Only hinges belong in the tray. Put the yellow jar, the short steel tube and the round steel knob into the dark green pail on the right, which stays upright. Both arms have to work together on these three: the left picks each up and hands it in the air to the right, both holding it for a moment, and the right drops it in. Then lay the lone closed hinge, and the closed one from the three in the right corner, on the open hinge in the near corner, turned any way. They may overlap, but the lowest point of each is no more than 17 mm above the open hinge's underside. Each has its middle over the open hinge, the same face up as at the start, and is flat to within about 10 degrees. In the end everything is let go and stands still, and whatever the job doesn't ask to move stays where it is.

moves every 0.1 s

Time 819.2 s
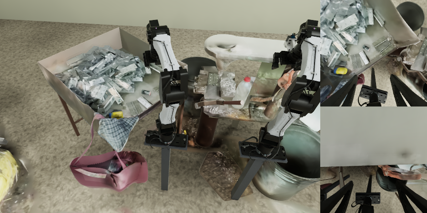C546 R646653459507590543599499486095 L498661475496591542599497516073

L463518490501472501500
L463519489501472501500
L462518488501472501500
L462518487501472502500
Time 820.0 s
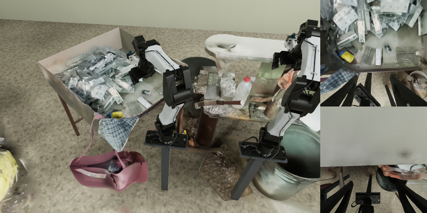C546 R646653459507590543599499486095 L477679467475593528573499568073

L463519484501471503500
L463519484501471503500
L463523483500471503500
L463525481500471502500
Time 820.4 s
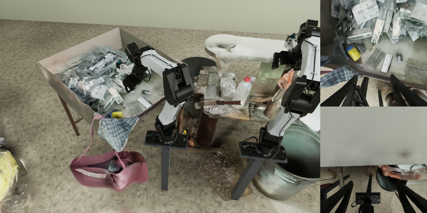C546 R646653459507590543599499486095 L467686462468593520552500586073

L463525480500472503500
L463525480500472503500
L464525480499472503500
L465525479499472503500
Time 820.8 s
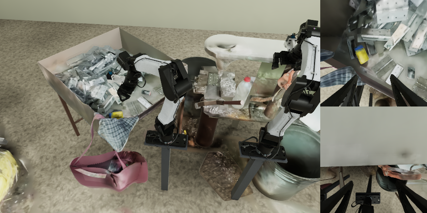C546 R646653459507590543599499486095 L458694457465593510530501595073

L475516484499479504500
L479516484500482504500
L481515485500484504500
L481518484499483503500
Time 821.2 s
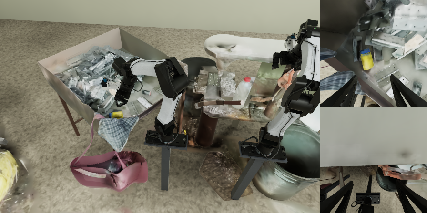C546 R646653459507590543599499486095 L451701453462592503510501600073

L483517485498485502500
L487511489498489502500
L490509490499492502500
L493509491498494502500
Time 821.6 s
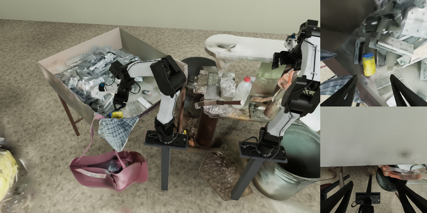C546 R646653459507590543599499486095 L448705451461592500501500600073

L495511490498494502500
L495511491497494501500
L495510490497494501500
L494510491498495501500
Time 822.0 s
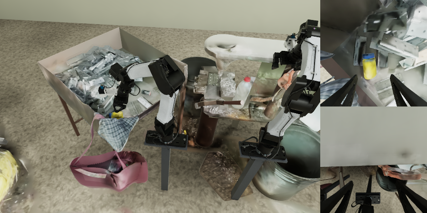C546 R646653459507590543599499486095 L447708451460592499498500600073

L495509490498495501500
L496507491497496501500
L497504492497497501500
L498502492497497501500
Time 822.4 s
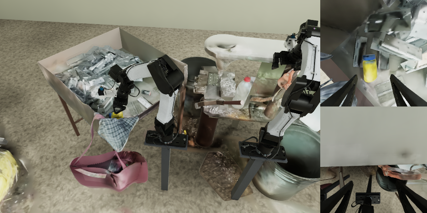C546 R646653459507590543599499486095 L446710450460592499496500600073

L498502492497497501500
L499502492497497500500
L499502492497497500500
L500502493497498500500
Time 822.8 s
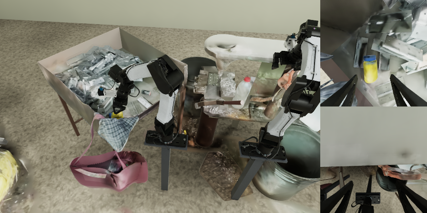C546 R646653459507590543599499486095 L445710450459591497495500600073

L500502494
L501502496
L501501497
L502501498
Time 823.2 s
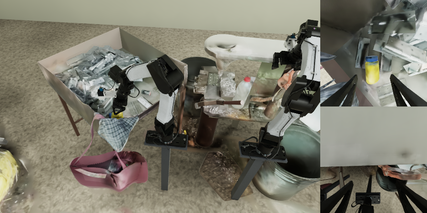C546 R646653459507590543599499486095 L445710448459591496494502600073

L502501499
hold
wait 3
L499506499499499498500
L498512497497499496500
